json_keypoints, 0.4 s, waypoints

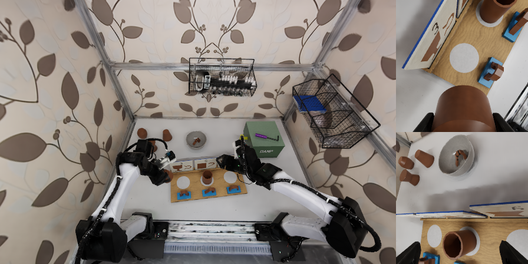R 280 -68 176, 58 50 -64, 12 -83 -54, 82. L 208 222 164, 17 -41 -90, -80 -59 12, 57. Camera -124 55 898, 63 1 -77, 1 -100 -1
{"right": {"points": [210.1, -128.1, 252.9, 273.9, -25.7, 203.7, 286.1, -110.3, 148.5]}, "left": {"points": [187.8, 271.1, 271.8, 177.2, 199.1, 169.0, 238.6, 244.7, 159.6]}}

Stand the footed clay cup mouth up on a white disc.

{"right": {"points": [227.0, -163.9, 254.3, 284.5, -49.6, 229.5, 297.9, -117.9, 155.1]}, "left": {"points": [219.8, 234.5, 297.1, 218.5, 143.7, 210.9, 278.5, 180.9, 200.4]}}
